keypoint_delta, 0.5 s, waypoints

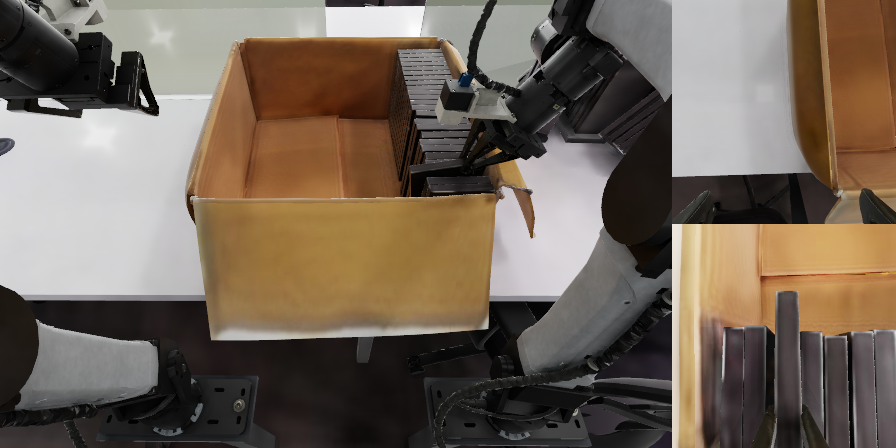R 191 360 377, -50 86 -3, -2 2 100, 15. L -272 247 358, 3 88 47, 100 -2 -2, 93. Camera 565, -1 80 59, 100 1 0

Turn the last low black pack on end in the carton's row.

R504468487516512510518506530 L500500500
